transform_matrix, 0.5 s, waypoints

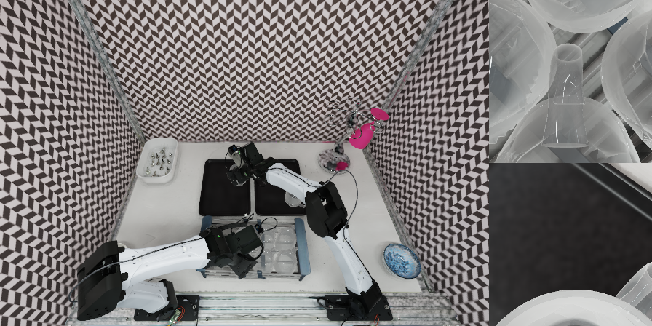R 495 86 81, 51 44 -74, 65 -76 0, 91. L 136 66 87, 22 -22 -95, -72 -70 0, 71. Camera -112 52 887, 63 0 -78, 0 -100 0
right matrix: 0.560 0.654 0.509 0.495 0.488 -0.756 0.435 0.086 0.670 0.005 -0.743 0.081; gripper: 0.091
left matrix: 0.661 -0.716 0.224 0.136 -0.680 -0.698 -0.223 0.066 0.316 -0.005 -0.949 0.087; gripper: 0.071

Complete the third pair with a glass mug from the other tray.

right matrix: 0.575 0.647 0.500 0.495 0.489 -0.762 0.424 0.085 0.656 0.001 -0.755 0.075
left matrix: 0.673 -0.703 0.227 0.137 -0.669 -0.711 -0.218 0.055 0.315 -0.005 -0.949 0.078; gripper: 0.030
